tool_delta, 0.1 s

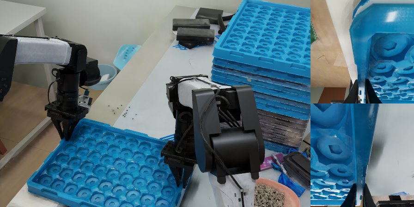R 65 681 566, -6 96 -26, 94 -4 -35, 12. L -253 686 737, -14 95 -27, 92 3 -38, 12. Camera 727, 0 61 79, 100 0 0

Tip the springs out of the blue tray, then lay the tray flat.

R511500514502498498488 L498502514497494496488
